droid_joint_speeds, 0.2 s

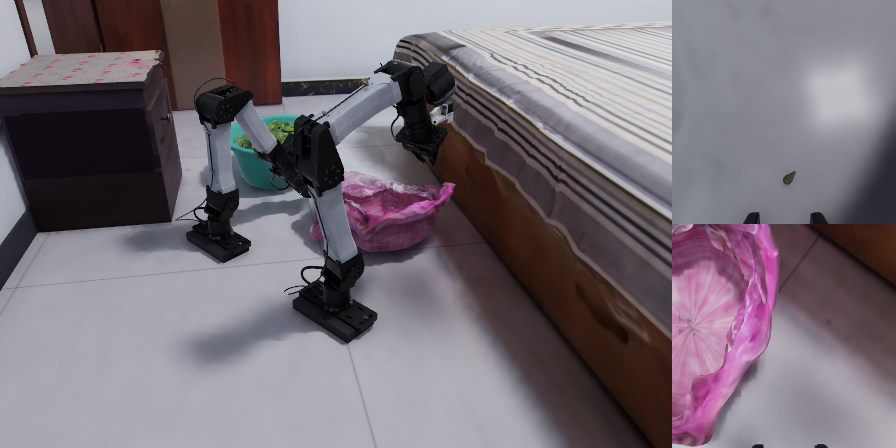R joints -13 76 98 -84 -7 -11, 272 -272 324, 48 1 -88, 0 -100 -1, 23. L joints 1 93 33 10 10 11, 364 204 33, 64 -16 -75, -24 -97 0, 24. Camera -697 -878 797, 63 59 -50, 68 -73 0

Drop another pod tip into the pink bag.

[0.00, 0.00, 0.00, 0.00, 0.00, 0.00, 0.75, 0.01, 0.01, 0.00, 0.00, 0.01, 0.01, 0.75]
